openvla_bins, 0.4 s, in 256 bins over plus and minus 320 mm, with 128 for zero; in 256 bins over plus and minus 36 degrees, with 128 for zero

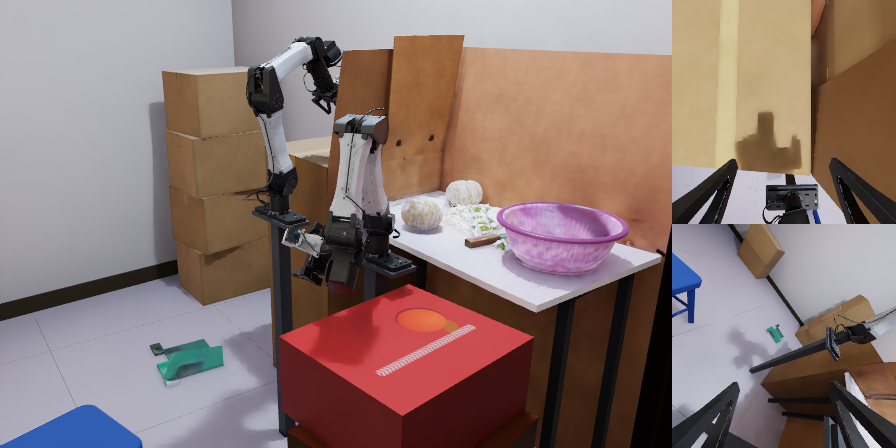R -83 80 1455, -69 14 71, 24 -88 41, 95. L 4 -379 2001, 38 74 55, 63 23 -74, 95. Camera 598, 0 -95 -32

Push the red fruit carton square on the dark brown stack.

127 149 132 127 128 122 255 128 128 128 128 128 128 255
